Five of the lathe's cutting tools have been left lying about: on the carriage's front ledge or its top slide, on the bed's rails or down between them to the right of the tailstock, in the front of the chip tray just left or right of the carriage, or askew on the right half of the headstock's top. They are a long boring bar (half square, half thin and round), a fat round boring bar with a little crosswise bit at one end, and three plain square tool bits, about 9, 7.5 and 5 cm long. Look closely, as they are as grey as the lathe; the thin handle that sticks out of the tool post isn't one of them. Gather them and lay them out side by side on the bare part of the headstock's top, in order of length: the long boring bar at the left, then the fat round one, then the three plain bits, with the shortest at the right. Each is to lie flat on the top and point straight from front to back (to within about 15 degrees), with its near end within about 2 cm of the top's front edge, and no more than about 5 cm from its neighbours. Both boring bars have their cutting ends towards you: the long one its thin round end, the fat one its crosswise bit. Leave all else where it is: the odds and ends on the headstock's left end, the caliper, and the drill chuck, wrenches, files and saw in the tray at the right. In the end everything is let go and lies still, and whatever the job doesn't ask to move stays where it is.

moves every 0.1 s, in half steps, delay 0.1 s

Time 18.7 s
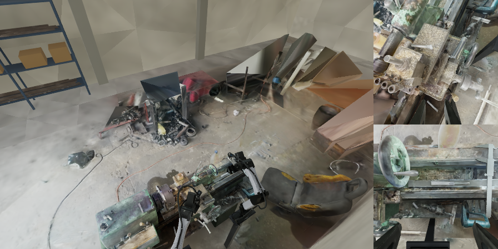C543 R596834469477588541587500549092 L517835401525578558580518442022

L569554529495518504500
L566558530495518504500
L565562532494518506500
L561564534496518507500
L560566536497520508500
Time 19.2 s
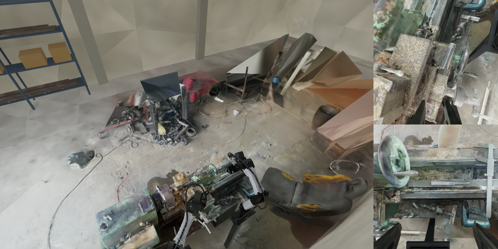C543 R596834469477588541587500549092 L531845408531579553572518433022

L555568533497520508500
L552566530497520508500
L545560526496518507500
L543554522497516505500
L536548518498514503500
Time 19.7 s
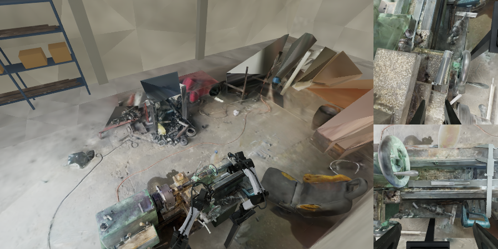C543 R596834469477588541587500549092 L539855415532580550564520426022

L534544514498514503500
L529540511496512502500
L528536508496512502500
L525532506496510502500
L523532505496510502500
